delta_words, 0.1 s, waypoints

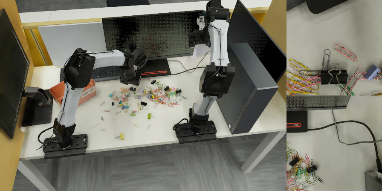R 269 664 869, -4 88 47, 99 -1 11, 95. L -59 915 854, 6 97 25, 97 0 -25, 56. Camera 977, 0 76 64, 100 0 0

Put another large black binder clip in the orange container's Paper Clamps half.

R right 0 L right 2 down 26 away 7 cw 1 open 1
